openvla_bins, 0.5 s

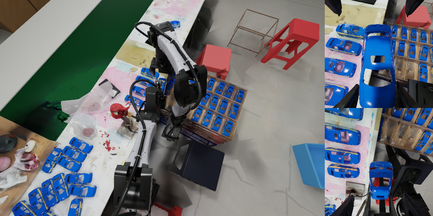R -6 -172 707, -2 45 90, 98 19 -7, 70. L -20 -68 735, 17 -46 87, 98 19 -9, 53. Camera 1026, 0 -36 -93

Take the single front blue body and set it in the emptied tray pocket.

128 128 128 128 128 128 195 128 127 127 129 128 128 88
